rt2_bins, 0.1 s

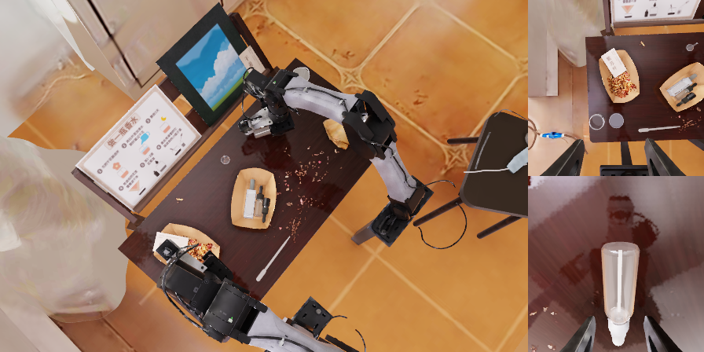R 431 -180 24, 0 0 -100, 88 -48 0, 49. L 268 271 302, 45 -1 -89, -1 -100 0, 59. Camera 128 215 1230, 18 -20 -96, -75 -67 0

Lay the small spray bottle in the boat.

0 128 128 128 128 128 128 123 128 128 128 128 128 128 89
